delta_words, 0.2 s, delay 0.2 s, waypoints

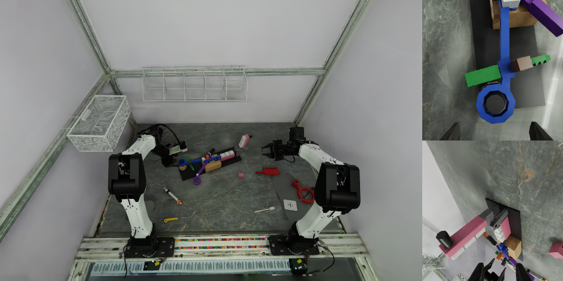R 291 738 538, -60 67 44, 11 61 -78, 30. L -179 783 507, 48 87 13, 27 0 -96, 66. Camera 871, 1 77 64, 100 -1 0

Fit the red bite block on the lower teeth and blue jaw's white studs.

R right 9 down 40 near 39 tipnear 21 cw 6 tipright 10 open 1 L down 1 tipaway 0 close 1
